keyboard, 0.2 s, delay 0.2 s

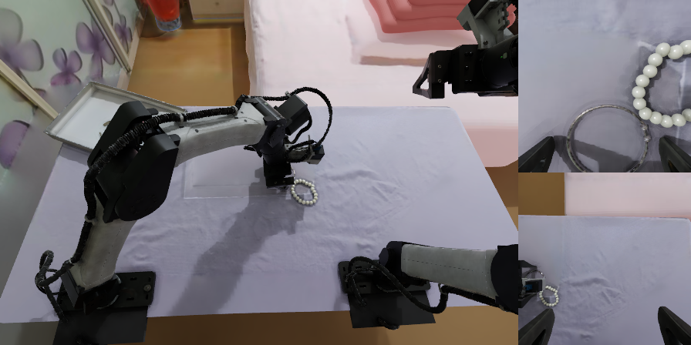R 334 309 331, -1 87 50, 100 -2 5, 94. L 79 603 312, 29 96 1, 5 -1 -100, 93. Camera 617, 2 89 45, 100 -3 0

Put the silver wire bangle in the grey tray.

L> x3
